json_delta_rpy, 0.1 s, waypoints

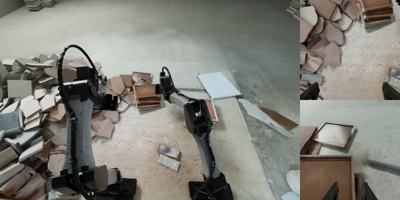R 626 23 102, 81 30 -50, 26 -96 -15, 38. L 276 268 318, 46 -3 -89, -1 -100 3, 93. Camera -101 43 824, 64 4 -77, 4 -100 -2

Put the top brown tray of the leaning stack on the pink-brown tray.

{"right": {"position": {"x": -2.5, "y": -2.1, "z": -7.1}, "rotation": {"roll": -1.2, "pitch": 0.5, "yaw": 0.0}, "grip": 0.42}, "left": {"position": {"x": 0.0, "y": 0.0, "z": 0.1}}}
